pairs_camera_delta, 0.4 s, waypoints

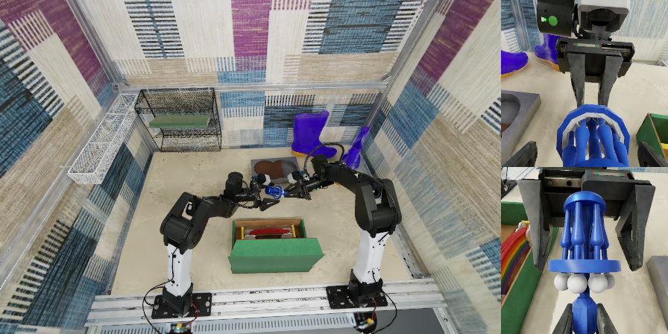R 152 111 894, -89 37 26, -14 -77 63, 19. L 98 108 884, 97 -4 22, 18 72 -67, 83. Camera 878, -1 -63 -77

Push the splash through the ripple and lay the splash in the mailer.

R: position x=-5 y=-14 z=-15 rotation rx=-1.1 ry=+3.7 rz=-2.3 grip=-18 | L: position x=-81 y=-25 z=-55 rotation rx=+7.4 ry=+0.3 rz=+1.7 grip=+1
